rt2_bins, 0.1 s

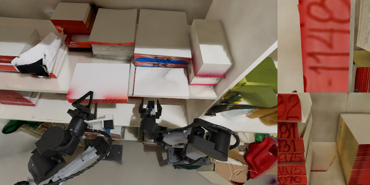R 254 -17 160, 100 -1 -8, -1 -100 3, 77. L 137 214 407, 97 -25 -1, -1 0 -100, 59. Camera -96 39 887, 48 1 -87, 5 -100 1

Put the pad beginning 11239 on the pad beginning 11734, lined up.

0 125 121 124 127 129 127 29 128 128 128 128 128 128 97
